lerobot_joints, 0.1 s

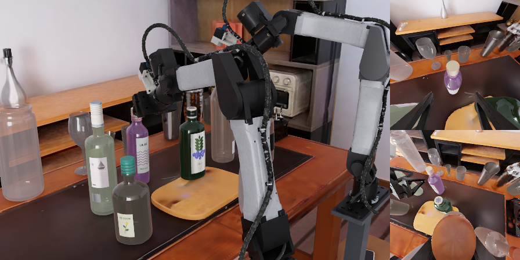R joints 12 90 97 -50 -5 -3, 417 -125 323, 70 23 -67, 31 -95 -1, 36. L joints -16 106 89 -15 -1 0, 530 81 240, 82 -22 -53, -26 -96 0, 70. Camera -349 820 594, 64 -69 -34, -73 -68 -1
{"right_j1.pos": 12.5, "right_j2.pos": 89.5, "right_j3.pos": 97.3, "right_j4.pos": -50.5, "right_j5.pos": -4.6, "right_j6.pos": -3.1, "right_grip.pos": 39, "left_j1.pos": -15.8, "left_j2.pos": 105.9, "left_j3.pos": 88.8, "left_j4.pos": -14.6, "left_j5.pos": -0.6, "left_j6.pos": -0.4, "left_grip.pos": 75}

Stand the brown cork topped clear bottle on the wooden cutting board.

{"right_j1.pos": 13.0, "right_j2.pos": 89.0, "right_j3.pos": 94.9, "right_j4.pos": -48.6, "right_j5.pos": -4.1, "right_j6.pos": -2.5, "right_grip.pos": 0, "left_j1.pos": -15.6, "left_j2.pos": 108.5, "left_j3.pos": 91.1, "left_j4.pos": -13.9, "left_j5.pos": -0.4, "left_j6.pos": -0.2, "left_grip.pos": 76}
